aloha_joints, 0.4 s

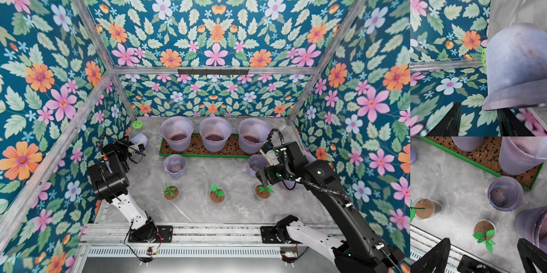R joints 25 58 73 -74 0 0, 206 -209 247, 44 20 -87, 42 -91 1, 90. L joints 33 111 50 46 28 96, 464 513 117, 97 7 -23, -23 -2 -97, 47. Camera -107 58 890, 62 0 -79, 0 -100 0
[0.579, 1.944, 0.878, 0.802, 0.496, 1.678, 0.52, 0.442, 1.004, 1.270, -1.300, -0.002, 0.004, 1.00]

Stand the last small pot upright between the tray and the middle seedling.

[0.556, 1.972, 0.901, 0.787, 0.474, 1.675, 0.51, 0.442, 1.004, 1.270, -1.300, -0.002, 0.004, 1.00]
